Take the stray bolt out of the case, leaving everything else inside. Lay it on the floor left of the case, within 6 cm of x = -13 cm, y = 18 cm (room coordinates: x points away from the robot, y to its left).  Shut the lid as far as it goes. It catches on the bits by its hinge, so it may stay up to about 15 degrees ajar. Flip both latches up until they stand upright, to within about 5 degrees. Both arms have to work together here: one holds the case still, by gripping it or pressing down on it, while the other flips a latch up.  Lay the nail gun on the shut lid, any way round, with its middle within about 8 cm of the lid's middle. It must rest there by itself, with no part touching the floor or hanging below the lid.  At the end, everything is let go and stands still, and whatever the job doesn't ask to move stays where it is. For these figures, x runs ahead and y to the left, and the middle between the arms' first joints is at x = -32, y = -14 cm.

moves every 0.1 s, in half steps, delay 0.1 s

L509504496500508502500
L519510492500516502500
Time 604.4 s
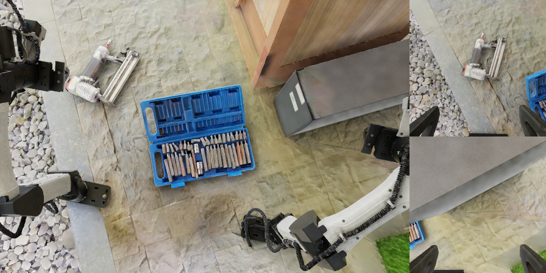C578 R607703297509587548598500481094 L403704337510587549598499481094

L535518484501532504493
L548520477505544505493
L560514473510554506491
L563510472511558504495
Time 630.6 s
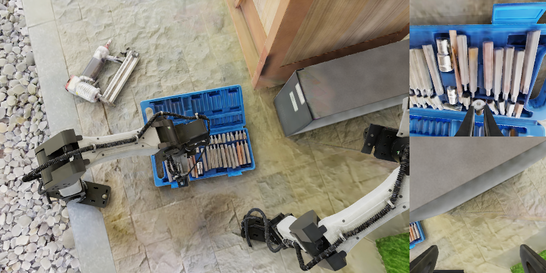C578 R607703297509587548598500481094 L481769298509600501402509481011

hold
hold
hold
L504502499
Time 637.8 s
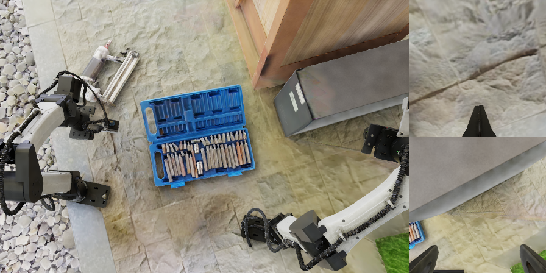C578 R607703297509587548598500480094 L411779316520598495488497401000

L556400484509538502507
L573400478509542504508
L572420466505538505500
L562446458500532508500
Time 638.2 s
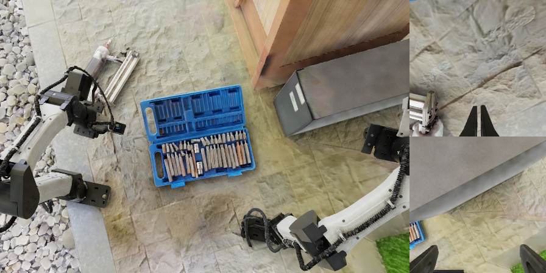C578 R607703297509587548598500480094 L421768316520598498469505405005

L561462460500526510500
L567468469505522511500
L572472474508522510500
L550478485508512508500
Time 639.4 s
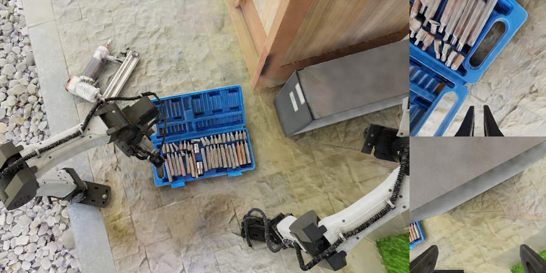C578 R607703297509587548598500480094 L454762301511599493429503429011

L573484505516512499505
L576484500516516499505
L594482492516522500500
L575484496516516499500
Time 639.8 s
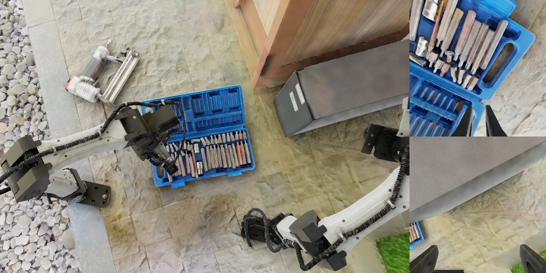C578 R607703297509587548598500480094 L465762299510599495421504438016

L571492499516518499500
L566498500516518500500
L564500500514518499500
L550512503514518499500
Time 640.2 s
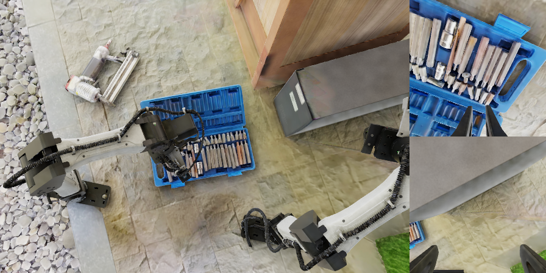C578 R607703297509587548598500480094 L475763296508600496415505447016

L533516511514516497500
L530520514514516497500
L525514513514514497500
L520516508512510497500
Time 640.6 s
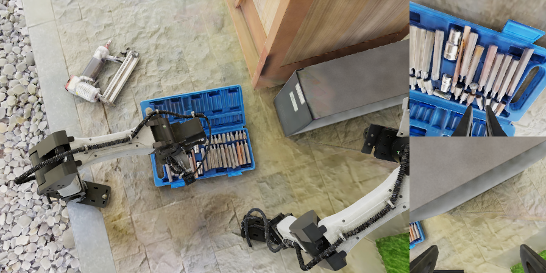C578 R607703297509587548598500480094 L479766296508600498412506453016

L513518505510506500500
L509522504510504500500
L507518505509504502500
L507518505508504500500
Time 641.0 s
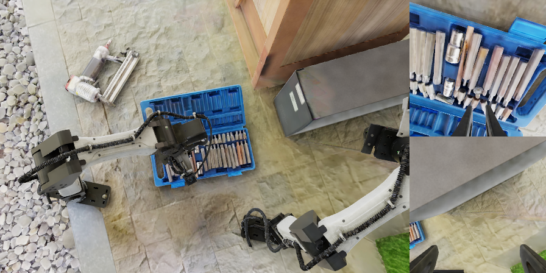C578 R607703297509587548598500480094 L480769297509600498411507455016

L509518504508504500500
L507520503508502500500
L507518503509502502500
L507512503509502502500
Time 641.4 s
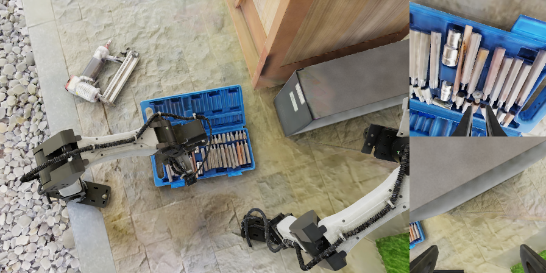C578 R607703297509587548598500480094 L480771297509600499411508455016

L507506503508502500500
L505504503508502500500
L505504503508502500500
L505502503509502502500
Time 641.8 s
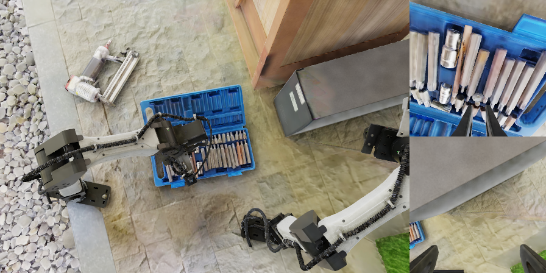C578 R607703297509587548598500480094 L480772297510600499411508455016

L505502503509502502500
L505502503509502502500
L505502503509502502500
L505502503509502502500
L505502503509502502500
L505500503506502501500
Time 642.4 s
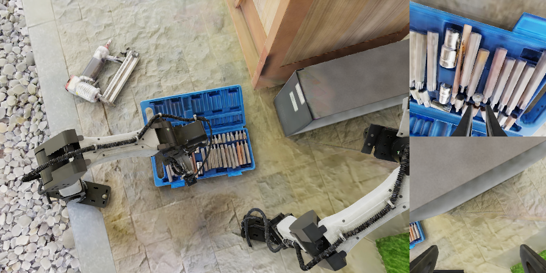C578 R607703297509587548598500480094 L480772297509600500411508456016

L505500503
L505498503
L505498503
L502498502
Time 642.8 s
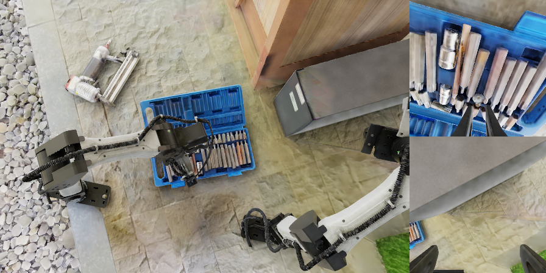C578 R607703297509587548598500480094 L480772297508600502410508457016

L502498502
L504498501
hold
L504498501
hold
L502498502
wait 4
L504500499499500504500
L504502499496500509500
L504502499494500511505
L499498496491498516505
L490498494493498514500
L486502493494500511500
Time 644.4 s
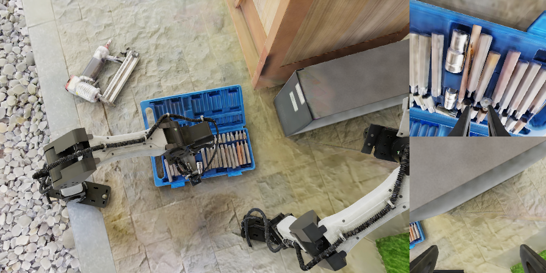C578 R607703297509587548598500480094 L483773298506600501410506457020

L484502491494500510500
L484500491494500510500
L484500491494498510500
L484500491494498510500
L484500491494498510500
L484500491495500507500
L484500491495500507500
L484500491495500507500
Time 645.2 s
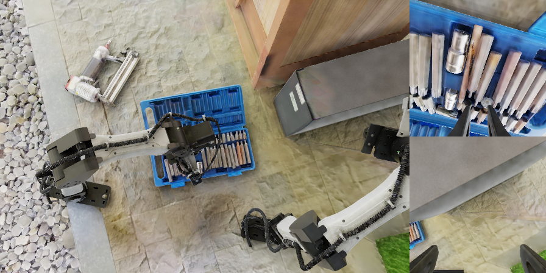C578 R607703297509587548598500480094 L483773298504600501410504457020

L486500491495500507500
L486500491495500507500
L486500493495500507500
L488500492495500505500
L488500492495500505500
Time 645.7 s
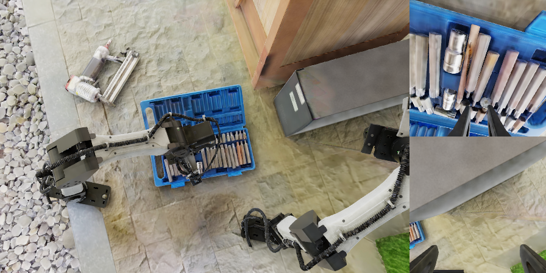C578 R607703297509587548598500480094 L483773298503600500410503457020

L488500492495500505500
L490500492495500505500
L490500494495500505500
L490500494495498505500
L490500492495500505500
L490500494497500505500
L490500494495500505500
L490500494495500505500
L490500494495500505500
L490500494497498505500
L490500492497498505500
L490500494
L490500494
L492500493
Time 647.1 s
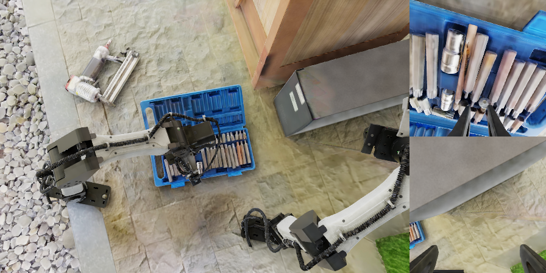C578 R607703297509587548598500480094 L482774298502600500410502457020

L493498495
L490498494497500505500
L486498493495500505500
L486500491495498507500
L486500491495498507500
L488502492495500505500
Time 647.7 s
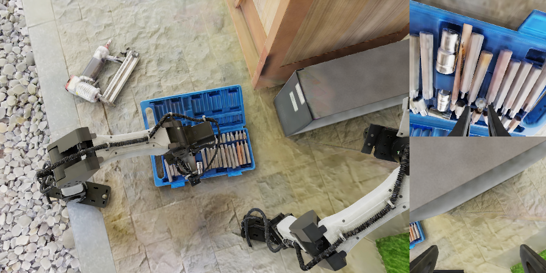C578 R607703297509587548598500480094 L481774297500600499410500457020

L490502494
L493500495
L492500493
L492500493
L493500495
L492500493
L493500495
L492500493
L493500495
L492500493
L492500493
L492500493
L492500493
L493500495
L493500495
L495500495
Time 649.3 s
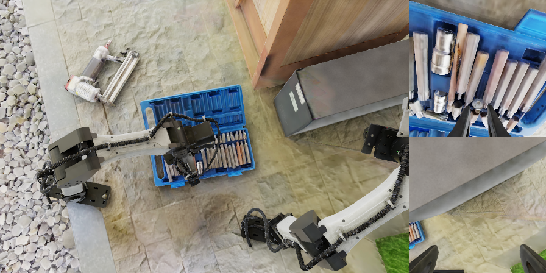C578 R607703297509587548598500480094 L480774297499600499410499457020

L495500495
L495500495
L495500495
L495500495
L495500495
L495500495
L495500497
L495500497
hold
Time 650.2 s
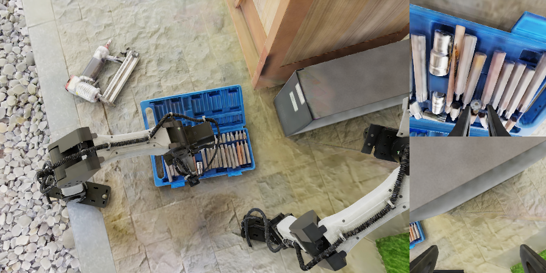C578 R607703297509587548598500480094 L480774297499600498410498457020

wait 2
L500500500
L500500502
L502500502
L505500503
L505502503
L507504503
L507504503500500502500
L507504503
L505504503
L505504503
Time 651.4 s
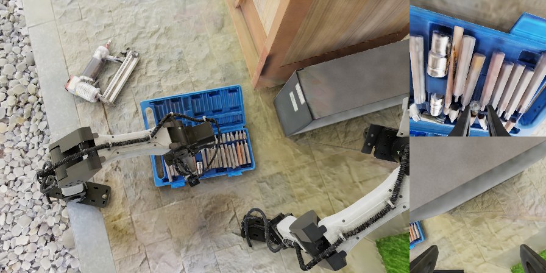C578 R607703297509587548598500480094 L480775296498600497410497457020

L505504503
L505504503
L505504503
L505504503
L505504503
L505504503
L505502503
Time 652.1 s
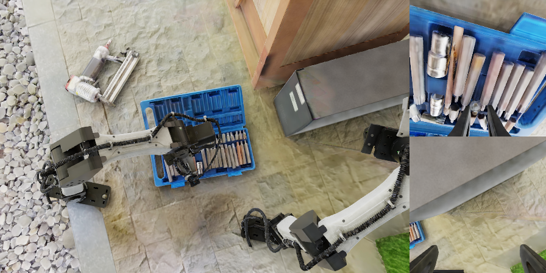C578 R607703297509587548598500480094 L480775296497600497410496457020

L505502503
L505502503
L505500503
L505498503
L505498503501500496500
L507498503
L507498503
L507498505
L507498505503500495495
L507500505503498495495
L507500503
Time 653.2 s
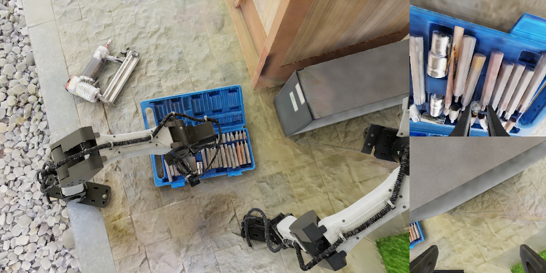C578 R607703297509587548598500480094 L480775296497600497410496457018

L505500503
L505500503
L505500503
L505500503
L505500503
L505500503
L505500503
L505500503
L503500503
L503500503
L503500503
L503500503
L503498503
L502494502
L502492502
L502490502
L506488501
L508486500
L508486500
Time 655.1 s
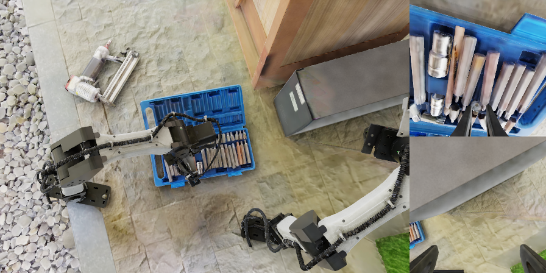C578 R607703297509587548598500480094 L480775296497600497410496456017

L508488500
L508486500
L508488500
L508488500
L508488500
L508486500
L508486500
L504490501501502496506
L500492500501502496506
L500482500
L502474500
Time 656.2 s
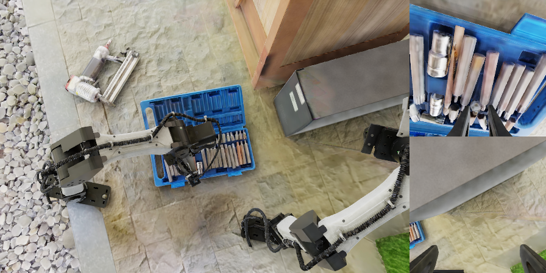C578 R607703297509587548598500480094 L480775296497600497410496456022

L504462501499504494500
L506450501497504495500
L508442500496504493494
L508436498494506493494
L501454496495506495500
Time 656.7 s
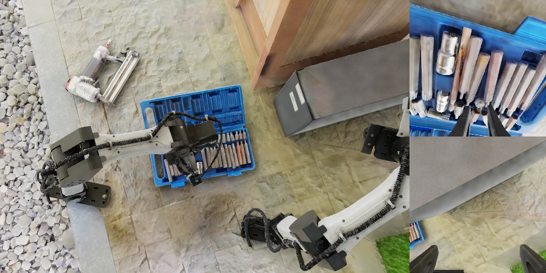C578 R607703297509587548598500480094 L482772297499600497410497456017

L495468495495506497500
L493472495495504497500
L493478495495504497500
L493484495495504497500
L493488495495504497500
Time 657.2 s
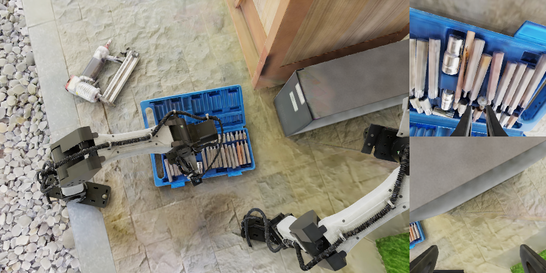C578 R607703297509587548598500480094 L482772296499600496410497457017

L493494497
L496496499
L498496500497504497500
L500492500
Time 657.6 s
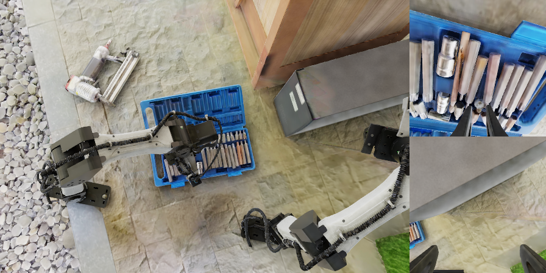C578 R607703297509587548598500480094 L481773296498600495410496457017

L500490500
L500490500
L498490500
L498490500
L498490500
L498490500
L498490500
L498490500
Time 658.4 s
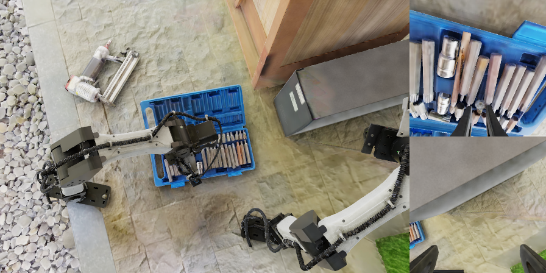C578 R607703297509587548598500480094 L482773296499600495410497457017

L498490500
L498490500
L498490498
L498490498
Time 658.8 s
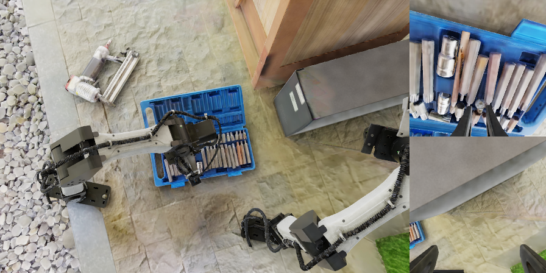C578 R607703297509587548598500480094 L481773296499600494409497459017

L498490498
L498490498
L498490498
L498490498
L498492498
L498494498
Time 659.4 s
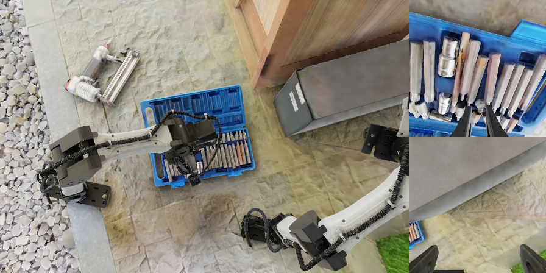C578 R607703297509587548598500480094 L482773296500600494409498459017

L498496498
L496498499
hold
hold
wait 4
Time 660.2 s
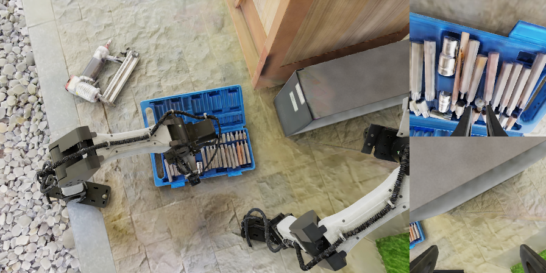C578 R607703297509587548598500480094 L481772296500600494409497459017

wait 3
L500506502
L500510502
L501514504
L501518504
L500522502
L500526502
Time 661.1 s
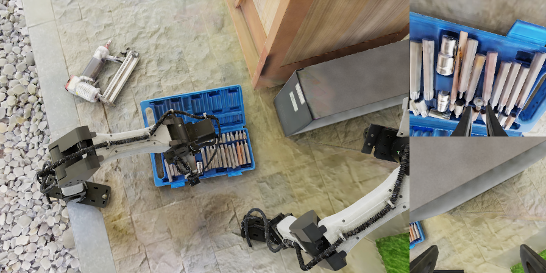C578 R607703297509587548598500480094 L481772296499600494409497459017

L502526502
L507522505
L507520505
L507518505
